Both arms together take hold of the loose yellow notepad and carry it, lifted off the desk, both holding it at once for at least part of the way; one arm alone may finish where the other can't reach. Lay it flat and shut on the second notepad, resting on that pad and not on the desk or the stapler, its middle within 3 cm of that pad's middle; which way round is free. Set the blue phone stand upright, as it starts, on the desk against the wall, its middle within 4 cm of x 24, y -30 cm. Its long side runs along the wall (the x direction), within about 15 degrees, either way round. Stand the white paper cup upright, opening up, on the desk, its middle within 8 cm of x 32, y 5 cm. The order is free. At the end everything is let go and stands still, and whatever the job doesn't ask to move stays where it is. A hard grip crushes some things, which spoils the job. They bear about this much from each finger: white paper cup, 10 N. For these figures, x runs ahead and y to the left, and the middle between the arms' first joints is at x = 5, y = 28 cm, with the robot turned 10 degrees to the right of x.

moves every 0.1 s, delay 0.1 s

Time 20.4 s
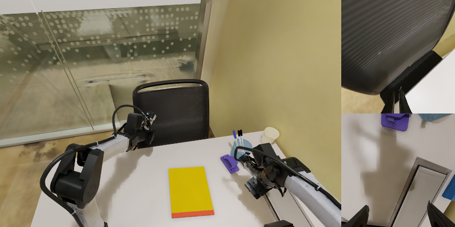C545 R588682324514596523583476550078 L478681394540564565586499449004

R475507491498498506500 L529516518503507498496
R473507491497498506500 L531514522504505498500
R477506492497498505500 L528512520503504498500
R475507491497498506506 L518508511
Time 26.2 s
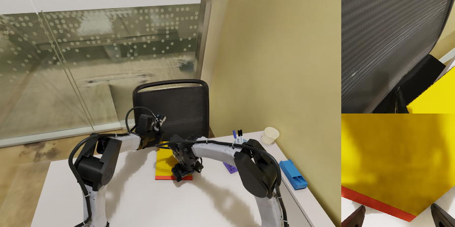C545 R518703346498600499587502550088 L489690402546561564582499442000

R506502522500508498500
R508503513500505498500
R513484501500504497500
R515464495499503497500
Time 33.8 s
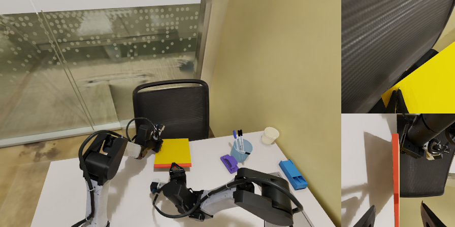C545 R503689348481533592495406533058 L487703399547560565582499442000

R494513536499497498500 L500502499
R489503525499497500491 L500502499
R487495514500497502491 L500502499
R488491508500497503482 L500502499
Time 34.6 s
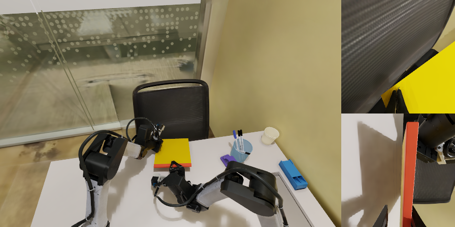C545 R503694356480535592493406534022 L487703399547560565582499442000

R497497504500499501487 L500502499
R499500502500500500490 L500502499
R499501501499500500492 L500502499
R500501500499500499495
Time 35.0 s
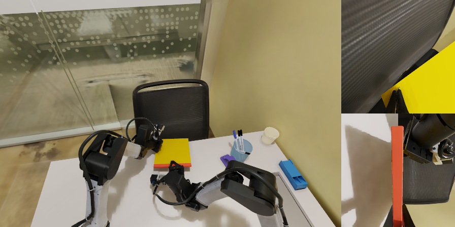C545 R502692357480534592494406533008 L487703399546560565582500442000

R500501500499499500495 L500502499
L492491493
L483480488
L483477487
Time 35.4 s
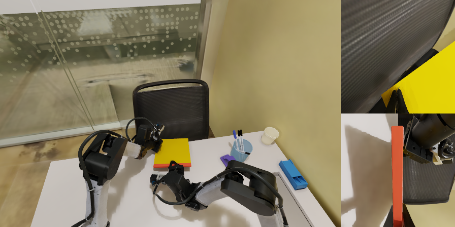C545 R502692358480534592494406534008 L486703398546561565582499442000

R506495497500501500493 L487470487498500495514
R511489495502503501493 L493464489497500490510
R517483493503505501493 L498460490494499485519
R522478491503507502493 L507457492492499480512
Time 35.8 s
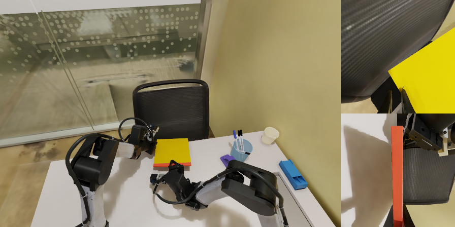C545 R502692358480534592494406534008 L480702391546568558582492444014

R524474490504508503493 L513448498494498476520
R526470491506510503493 L515442500494497474514
R526467492507511504493 L516441501494497473519
R525463492508512505493 L516439504494496473513
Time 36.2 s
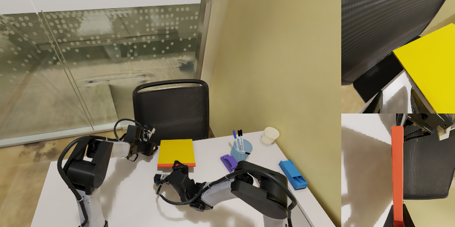C545 R507689356483536592494407535008 L480701384555570546581468451039

R524460491509512507493 L515437507495496473517
R524459490510512507493 L515436509496495473511
R519467491509510506493 L515435509497495473513
R514475493507508505493 L515435509497496474508
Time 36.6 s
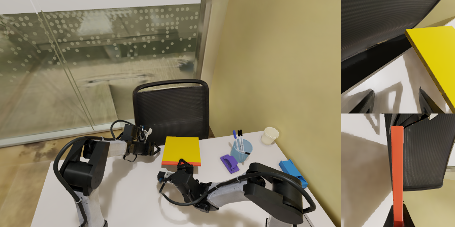C545 R512682355488532594499405532008 L482698379566566536575444465061

R511481494506507504493 L514437508496496474509
R509483494505506503493 L513439508496496474506
R508482494505505503493 L513442508496496474506
R508482494505505504493 L512445506496496474500
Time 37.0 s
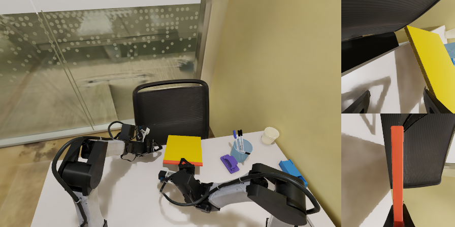C545 R514681354489531595500405531008 L484694377576557531563425481072

R507483496505505503493 L511452502494497475500
R506489498504505502493 L510457500492497475500
R505495500502503501493 L510460501491497475500
R503498500 L510465500489497476500
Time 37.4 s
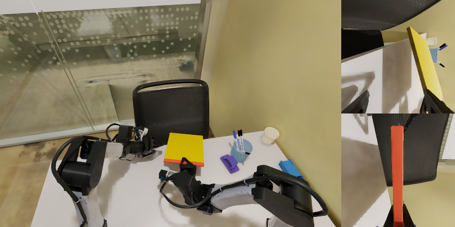C545 R515677353492527596503404527008 L486689376586542530546411494074

L509470498486498476500
L508473497486498477500
L505473499490499482500
L505473499489499483500
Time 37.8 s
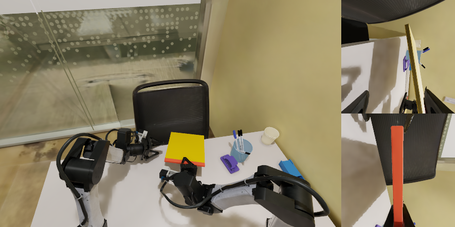C545 R515677353493526596504404527008 L489687374592528528527404509074

L505471501491499483500
L505473500490499482500
L505476498488499482500
L504477500491500487500
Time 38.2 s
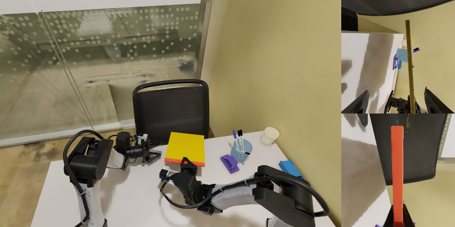C545 R515677353493526596504404526008 L490686372594517529511403519074

L503477502494501492500
L503474505501501495500
L503472507506501496500
L503473507507501497500
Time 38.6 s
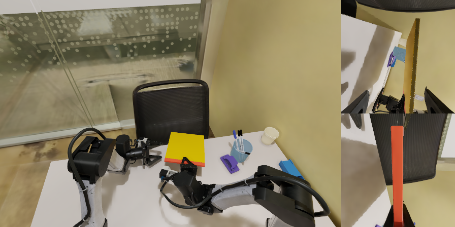C545 R515677353493526596504404526008 L490687371595514528505406533074

L503473507509501497500
L503474507509501498500
L502477506508501498500
L502480506507501499500
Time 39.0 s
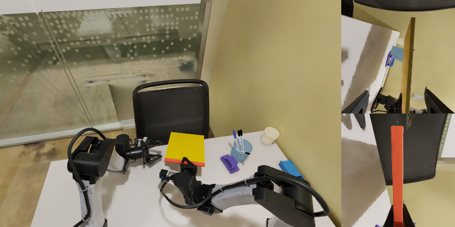C545 R515677353493526596504404527008 L490685371595512528503405531074

L501486504505500499500
L501493502
hold
hold
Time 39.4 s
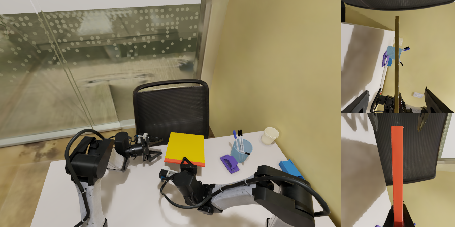C545 R515677353492526596504404527008 L490681373596510528502404526074

hold
L509502505500499500493
L519504509500499499493
L527507511499499500494
L529515511495498500500
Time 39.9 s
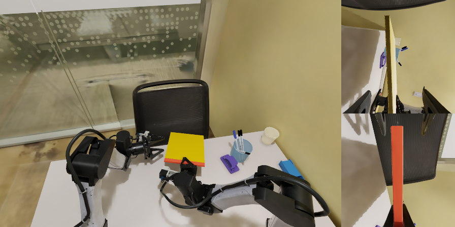C545 R515677353492526596504404527008 L494678374596507527501402522068

L527520511494497501500
L526520512494496501500
L517517509495497501491
L508516506496497501491
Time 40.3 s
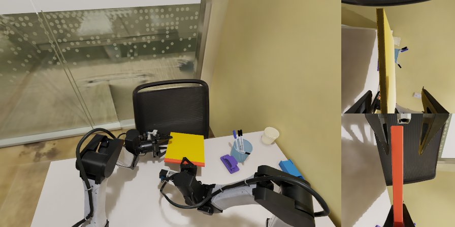C545 R515677353492526596504404527008 L503679376596507526501403523064

L502516505496497501482
L501516504496497502482
L501516503496498502482
L501515502497498502482
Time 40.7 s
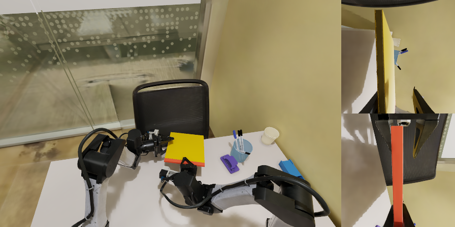C545 R515677353492526596504404527008 L504679377596507528500403524039

L501514501497499501482
L501509500498499501482
L501505500499500500485
L501500500500500500489
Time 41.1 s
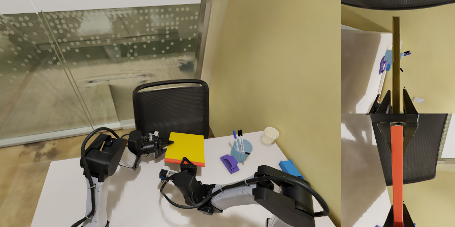C545 R515677353492526596504404527008 L504682378595509529501404527011

L500500500500500500492
L500500500500500500494
L500500500500500500495
L500500500500500500495
R506498493500504500493 L509498494499504500494
R511496487499507500493 L517496488499507501494
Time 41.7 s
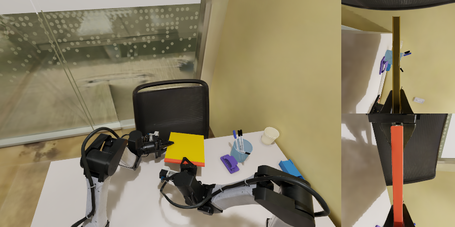C545 R515677353492527596504404527008 L504683378595509529501404526007

R518492479499512501493 L528492482499511501494
R521488474500514502493 L533487478499513501494
R521483473502516502493 L534482477501514500494
R520480473503516502493 L534478477502515500494
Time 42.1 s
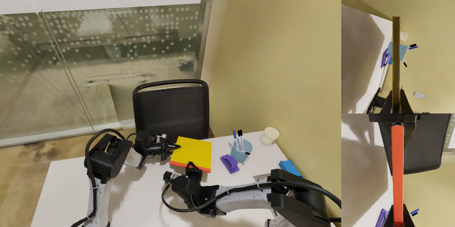C545 R522676346503533594508406532008 L514684372598513517507406532007

R513480479505513503493 L525478482503512499494
R513480481506513504493 L525476482505511499494
R515481479506514503493 L527477481504512499494
R511483483507512504493 L523478485505510499494
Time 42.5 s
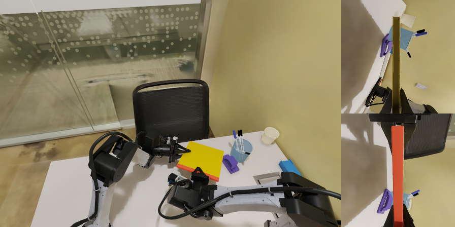C545 R530672338517537591513407535008 L525681364599514501512407535007

R510487485508512504493 L523481484506511499494
R512487484507512503493 L525482482505511499494
R508490489507509504493 L518484488505508498494
R506494490506508504493 L515489489504507499494
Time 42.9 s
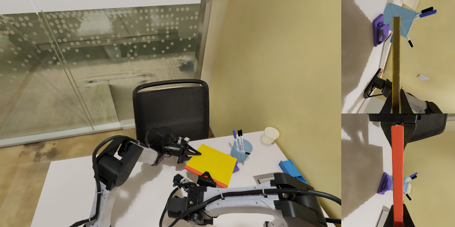C545 R537668331530537588517407533008 L536676357598513487517407533007

R506494490505509503493 L517491488502508500494
R504496493504507503493 L512493492502506500540
R499500497504504503493 L503498497502502500540
R495502500503501501493 L498502500501501500528
